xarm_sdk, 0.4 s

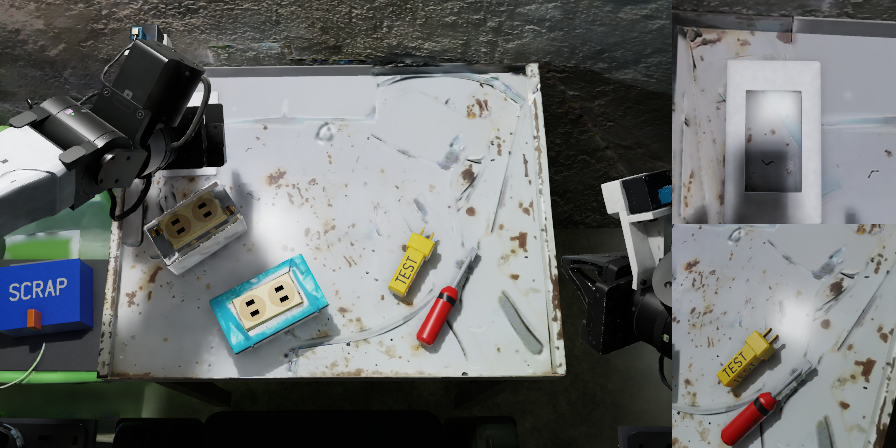R 176 -206 841, 56 47 -68, 34 -88 -33, 0. L 361 207 750, 51 -1 -86, 3 -100 3, 89. Camera -1 -8 1504, 31 4 -95, 1 -100 -3
right.set_servo_cartesian([176.4, -206.0, 841.5, -154.2, -40.7, 3.9])
right.set_gripper_position(0)
left.set_servo_cartesian([360.6, 207.0, 750.4, 178.1, -30.9, 2.4])
left.set_gripper_position(803)

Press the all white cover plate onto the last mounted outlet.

right.set_servo_cartesian([176.1, -206.5, 843.7, -153.9, -40.8, 3.7])
left.set_servo_cartesian([359.8, 213.7, 741.5, 180.3, -29.6, 1.9])
left.set_gripper_position(812)
